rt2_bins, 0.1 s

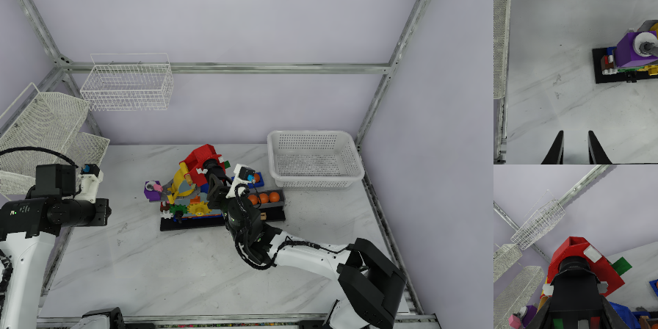R 349 24 281, 93 37 -1, 30 -76 -57, 40. L 249 324 267, 52 -1 -85, 0 -100 1, 22. Camera -120 -41 891, 65 -2 -76, -2 -100 1

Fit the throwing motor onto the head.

0 130 130 128 128 128 128 255 128 128 128 128 128 128 198
